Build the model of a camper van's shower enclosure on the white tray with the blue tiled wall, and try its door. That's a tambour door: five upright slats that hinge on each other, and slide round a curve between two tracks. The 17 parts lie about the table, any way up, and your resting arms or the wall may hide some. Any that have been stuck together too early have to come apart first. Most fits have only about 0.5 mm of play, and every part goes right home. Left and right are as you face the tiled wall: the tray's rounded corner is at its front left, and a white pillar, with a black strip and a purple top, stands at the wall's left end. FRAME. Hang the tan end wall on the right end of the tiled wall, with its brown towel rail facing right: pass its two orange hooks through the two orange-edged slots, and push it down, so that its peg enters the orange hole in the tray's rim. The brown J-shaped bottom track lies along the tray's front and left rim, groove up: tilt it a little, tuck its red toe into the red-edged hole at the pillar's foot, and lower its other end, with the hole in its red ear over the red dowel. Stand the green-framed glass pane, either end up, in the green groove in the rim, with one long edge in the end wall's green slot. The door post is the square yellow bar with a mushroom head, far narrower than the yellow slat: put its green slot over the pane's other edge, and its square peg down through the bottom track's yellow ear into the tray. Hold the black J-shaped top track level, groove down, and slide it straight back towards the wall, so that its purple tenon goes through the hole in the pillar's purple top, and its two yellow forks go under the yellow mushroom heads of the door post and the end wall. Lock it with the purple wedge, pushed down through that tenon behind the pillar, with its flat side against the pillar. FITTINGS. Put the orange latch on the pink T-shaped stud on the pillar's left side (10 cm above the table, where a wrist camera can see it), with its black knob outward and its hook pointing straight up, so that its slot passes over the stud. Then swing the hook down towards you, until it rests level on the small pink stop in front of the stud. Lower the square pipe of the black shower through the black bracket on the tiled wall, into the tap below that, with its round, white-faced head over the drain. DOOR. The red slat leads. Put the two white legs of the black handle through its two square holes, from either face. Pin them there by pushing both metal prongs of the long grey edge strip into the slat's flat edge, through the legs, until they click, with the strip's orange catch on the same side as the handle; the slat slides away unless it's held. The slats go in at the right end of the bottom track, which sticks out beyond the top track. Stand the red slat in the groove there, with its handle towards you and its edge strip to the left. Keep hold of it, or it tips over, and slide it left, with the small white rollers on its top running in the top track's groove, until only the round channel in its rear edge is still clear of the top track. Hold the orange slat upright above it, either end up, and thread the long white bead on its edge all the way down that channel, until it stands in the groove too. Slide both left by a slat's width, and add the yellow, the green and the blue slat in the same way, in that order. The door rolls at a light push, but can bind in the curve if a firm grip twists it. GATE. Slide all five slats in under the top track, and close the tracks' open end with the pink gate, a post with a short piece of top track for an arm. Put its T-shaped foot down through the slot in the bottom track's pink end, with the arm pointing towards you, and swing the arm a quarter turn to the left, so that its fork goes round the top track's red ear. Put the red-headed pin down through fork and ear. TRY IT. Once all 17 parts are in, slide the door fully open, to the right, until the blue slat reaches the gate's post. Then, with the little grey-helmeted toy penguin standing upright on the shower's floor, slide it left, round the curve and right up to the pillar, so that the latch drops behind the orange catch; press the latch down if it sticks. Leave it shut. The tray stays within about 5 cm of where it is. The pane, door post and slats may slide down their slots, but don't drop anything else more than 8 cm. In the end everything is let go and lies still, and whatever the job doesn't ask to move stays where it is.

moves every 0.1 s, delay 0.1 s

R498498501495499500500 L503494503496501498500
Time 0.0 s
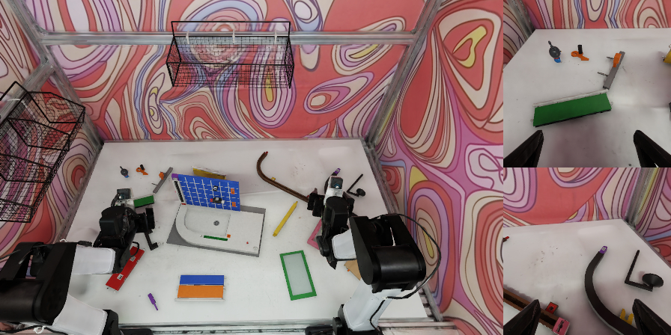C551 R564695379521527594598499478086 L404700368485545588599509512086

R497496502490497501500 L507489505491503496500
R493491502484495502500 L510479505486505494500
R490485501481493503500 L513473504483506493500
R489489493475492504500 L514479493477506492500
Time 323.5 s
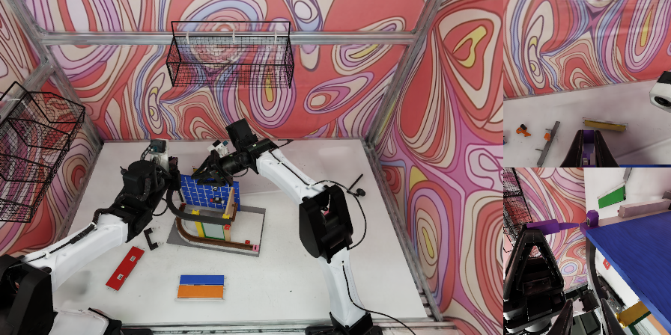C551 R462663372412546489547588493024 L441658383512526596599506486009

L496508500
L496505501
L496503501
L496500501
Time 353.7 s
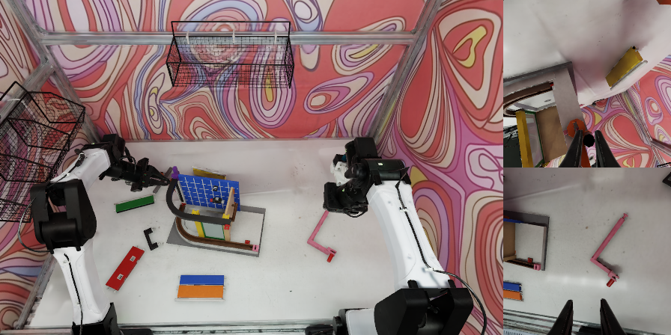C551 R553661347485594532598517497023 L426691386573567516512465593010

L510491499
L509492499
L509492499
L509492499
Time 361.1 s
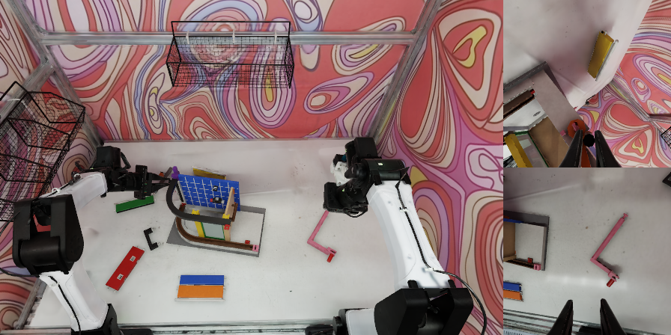C551 R553661347485594532598517497023 L428688385574553542509430571010

L499500498523503494491
L499500498523503494491
L499500498524503494491
L499500497524503495491
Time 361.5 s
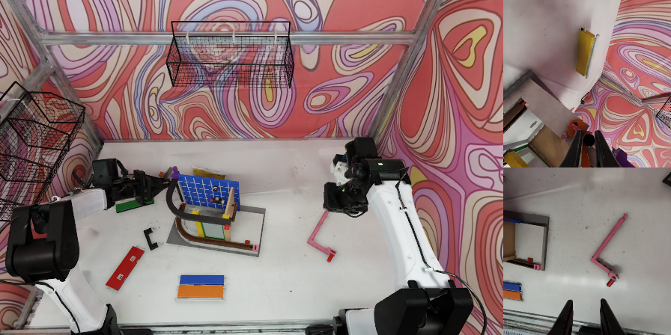C551 R553661347485594532598517497023 L428689384576537553506414551010

L499500497525503495491
L499500497525504495491
L499501498525504495491
L500501498526505495491
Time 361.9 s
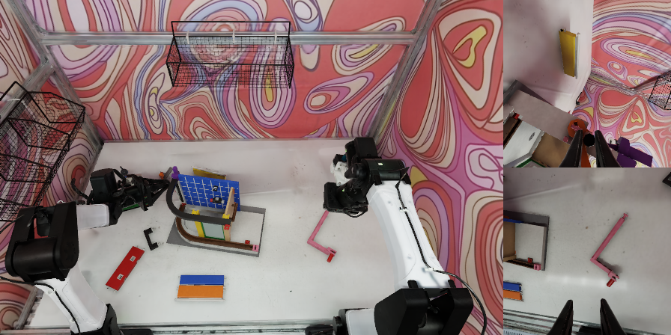C551 R553661347485594532598517497023 L428689383577522560502405532010

L499501498527504496491
L499501497527503496491
L499500497527502497491
L500500498521501498491
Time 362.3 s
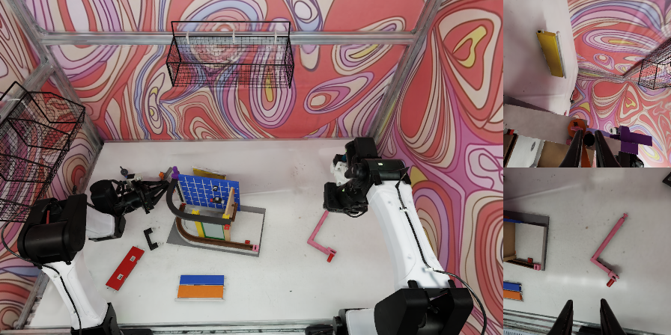C551 R553661347485594532598517497023 L428689383579506561499401512010

L500499499514501499491
L500499499509500500491
L500500500507500501491
L500499500507500501491
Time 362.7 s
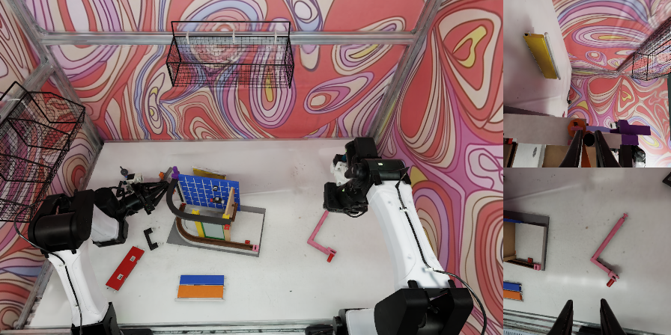C551 R553661347485594532598517497023 L428690383579501561497400506010

L500500500507500501491
L500499500504500501519
L500500500501500500519
L499500501501500501515
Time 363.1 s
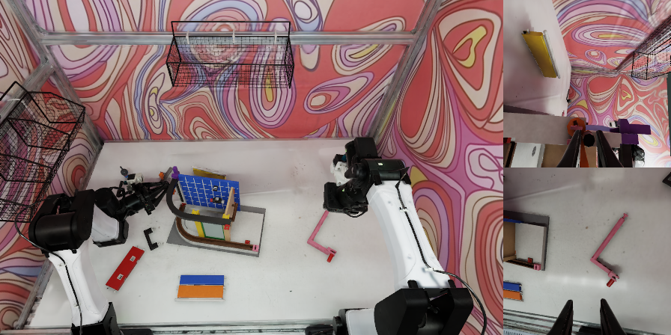C551 R553661347485594532598517497023 L432689381583501556497400506028

L486500507501494501500
L484501508501493501500
L484501508502493501500
L484501508503493501500
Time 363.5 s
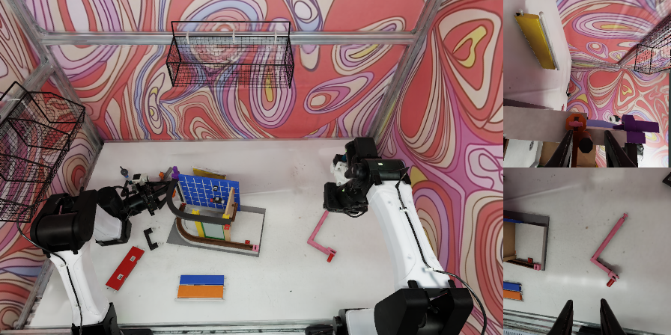C551 R553661347485594532598517497023 L432689381583502556497400508028

L484501508503493501500
L486501507503494501500
L487501507503494501500
L489501506502495501500
L492503506501496501500
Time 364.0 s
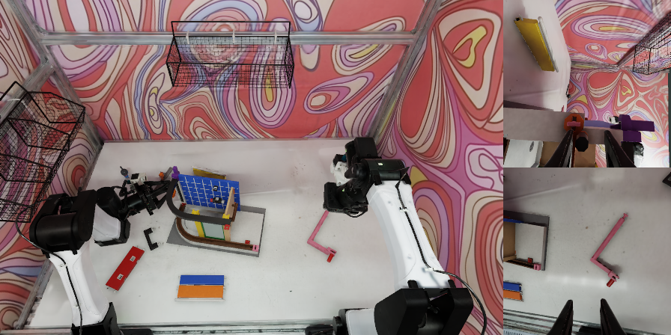C551 R553661347485594532598517497023 L430689381582501557497400505028

L496503504500497501500
L497504504
L498503503
L499503502
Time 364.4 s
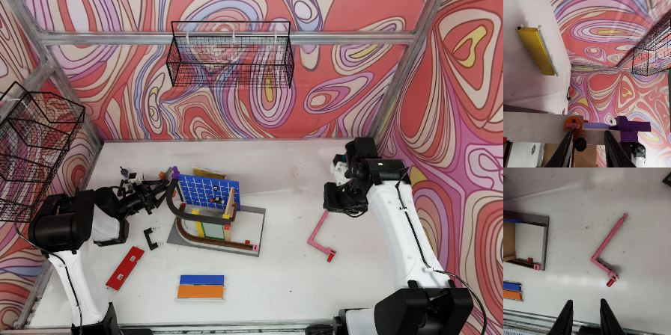C551 R553661347485594532598517497023 L429689382581501559498400504028

L499503501
L500503501
L500503501
L500503500
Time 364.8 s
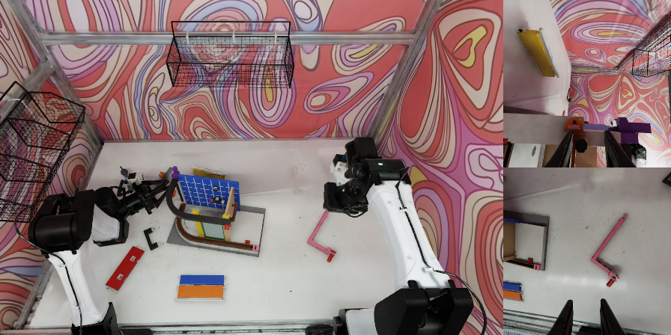C551 R553661347485594532598517497023 L429689382580501559498400505028

hold
hold
hold
hold
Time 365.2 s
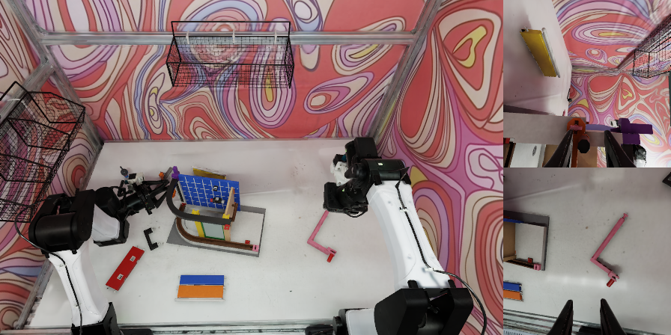C551 R553661348485594532598517497023 L429690382580501560498400505028

hold
R507507511500503497500 L492500494
R514513521500507495500 L484500488
R522519531501510492500 L480503484499497500500
R527523537501513491500 L483505480498495500500
R527521536503513491500 L490503481499495500500
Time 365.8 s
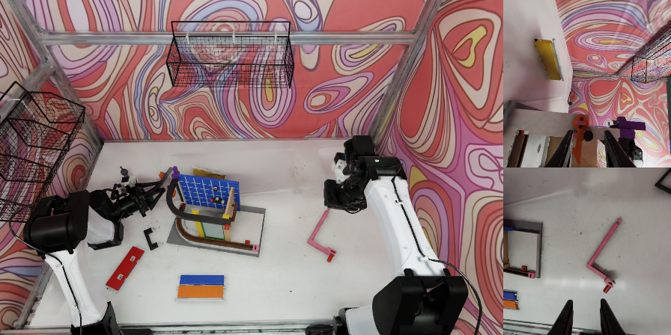C551 R557666355492594533599512489023 L422694379576504564496401511028

R528521536504513491500 L495498488500493502500
R529521537504513491500 L496492495502490505500
R529521535504513491500 L497490499502488506500
R530522536504514491500 L497490503500487509500
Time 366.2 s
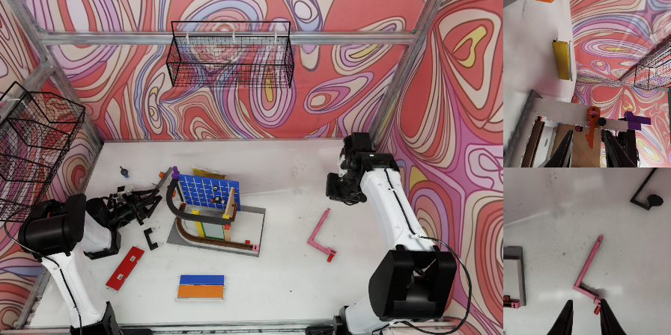C551 R563672364502594535598506480023 L420694377571507570498401512028

R530521537506514491500 L498493506498487511500
R530520536506514491500 L500495507497488511500
R531521536507514491500 L501496505496491513500
R532521537507515490500 L501499503494494515500
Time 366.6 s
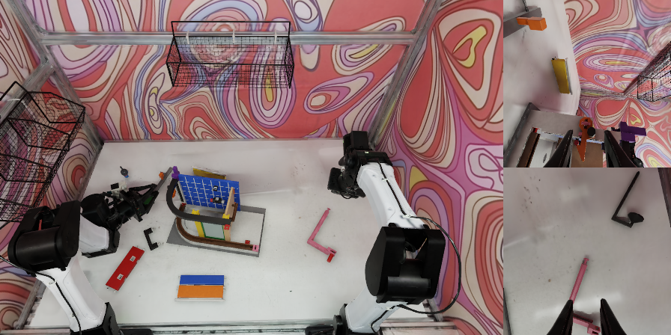C551 R570679375514591539594500467023 L419691379560517578508401515028

R531520535507514491500 L501497501493496516500
R532521536508515491500 L502492500494499517500
R533519537510515491500 L503492497494501518500
R533516536511515491500 L504495494493502517500
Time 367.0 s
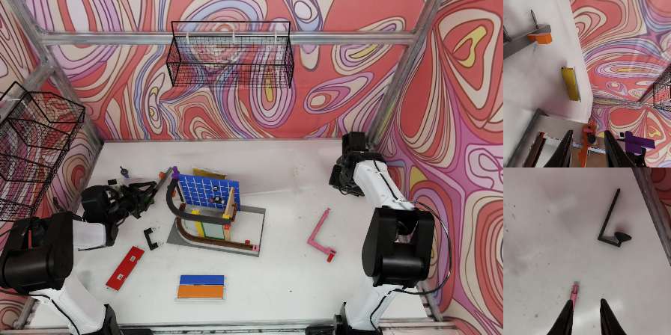C551 R577686384525587542590496456023 L418688380554530579523405520028

R533516537512515491500 L505497490492504517500
R534517538512515491500 L505496488491505517500
R532516535512514491500 L505495487492505516500
R533516536513515492500 L505492485493506517500
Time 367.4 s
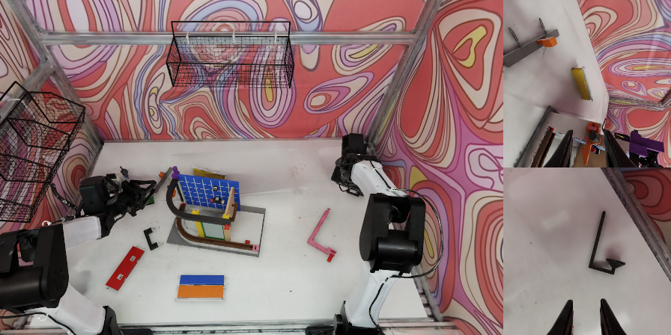C551 R584693393535582545583494445023 L418686379551544574538411526028

R535513538514515491500 L505492482493507517500
R533511536514514492500 L505492482493507516500
R534514536514514492500 L505489481493507516500
R534516535514513493500 L505489479493508516500
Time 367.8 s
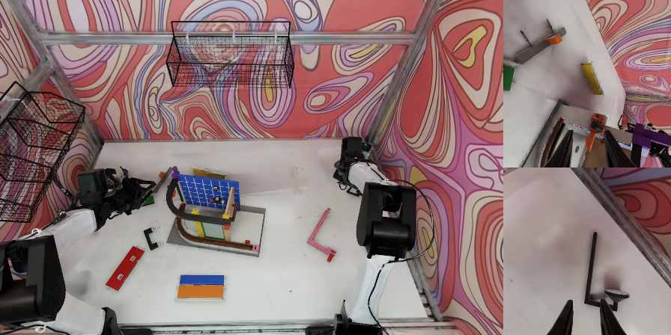C551 R590700400543577547577495437023 L418684376547555569551419530028

R532516534513512494500 L504489479494508516500
R525509525510509495500 L503486475494509518500
R517500516508506496500 L502485472493510520500
R511493510506504496500 L502482469493512521500
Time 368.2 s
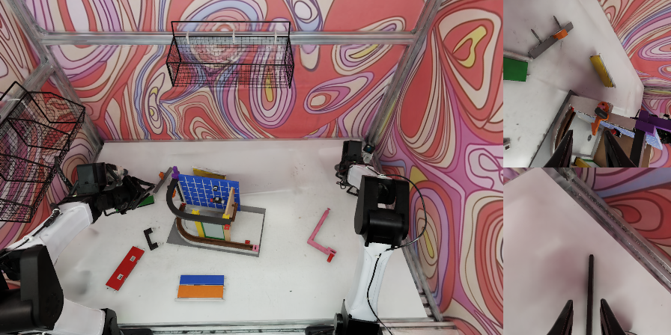C551 R596706407549572550573498431023 L418680371541568560568433530028

R509492508505504496500 L501481467492514522500
R508494506504503497500 L500483463491515522500
R508495505503503497500 L500484461491516521500
R507497505503503498500 L499485459491516521500
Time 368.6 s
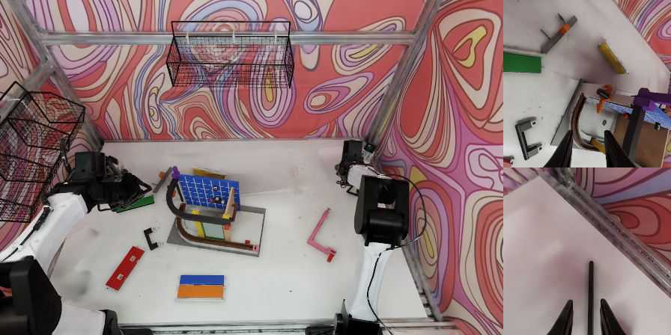C551 R597704408551569551572499430023 L418674366534579551582448525028

R505499503502502498500 L499484458491517521500
R503503501 L498483460491517519500
R501505499 L498484463492516516500
R500505498 L498486466493514514500
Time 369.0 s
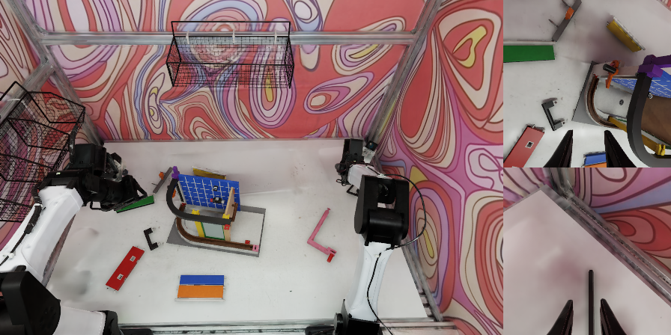C551 R598703409553567552570499429023 L417669358526588540593466514028

R500503498 L500491473495510510500
R500502498 L501492476496509508500
R499502498 L501490480497507506500
R499502498 L501488482498507506500
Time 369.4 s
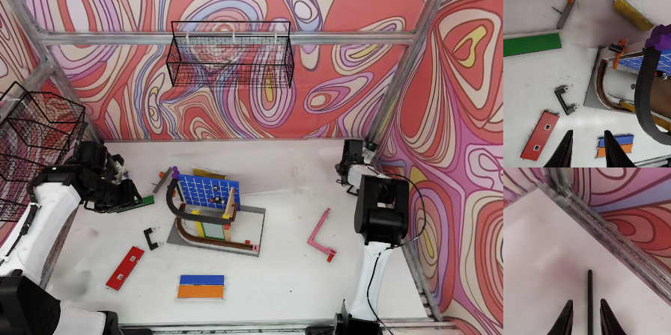C551 R598704409553567552570499429023 L417668353521592532597475507028

R499502498 L502487483499507505500
R499502498 L502488483499507505500
R499502498 L501489482498507505500
R499502499 L502488484499506504500
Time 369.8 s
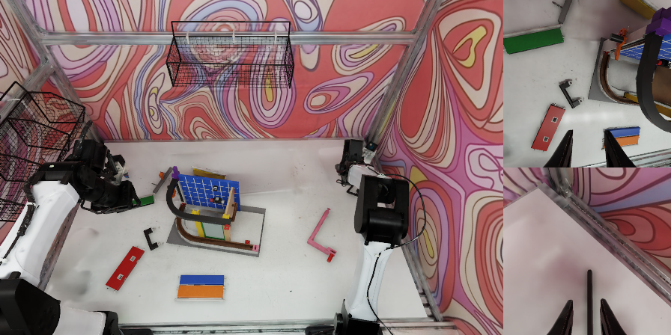C551 R598704409553567551570499429023 L416666350519594529598480502028

L502490487500504503500
L503492489500503502500
L503493491
L503492492
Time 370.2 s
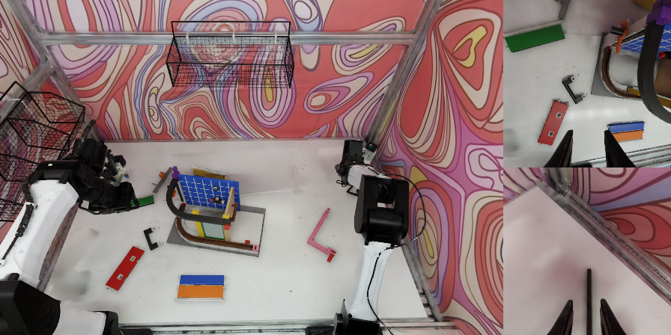C551 R598704409553567551570499429023 L416666349517595527598482500028

L504492493
L503492494
L502494496
L501498498
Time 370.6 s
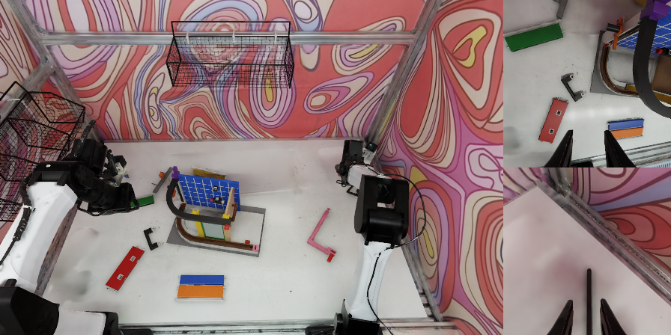C551 R598704409553567551570499429023 L417663348517594529598482499028

hold
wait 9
R503508501
R506515503
R508520505
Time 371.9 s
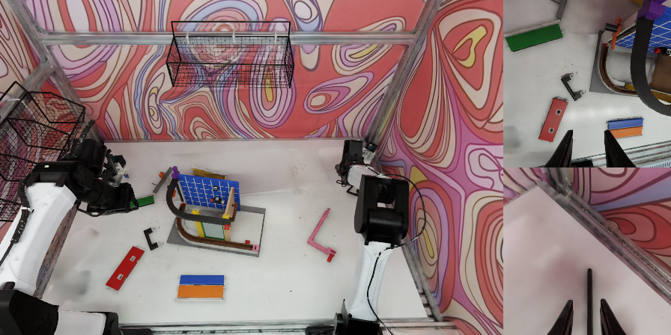C551 R599706409553568551570499429023 L417663347517594529598482498028

R509522506
R508517508
R508509511
R507506510
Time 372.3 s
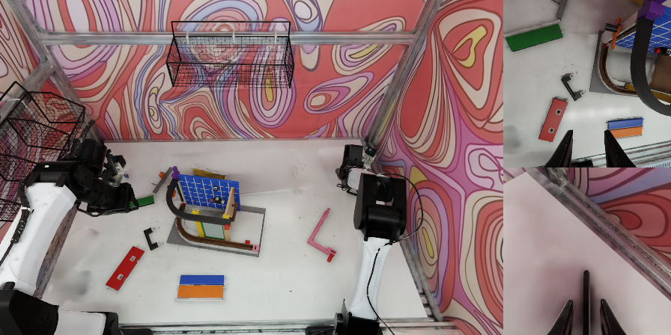C551 R600712410553568551570499429023 L417663347517594529598482498028

R507505508
R505500507
R504499506
R503500505
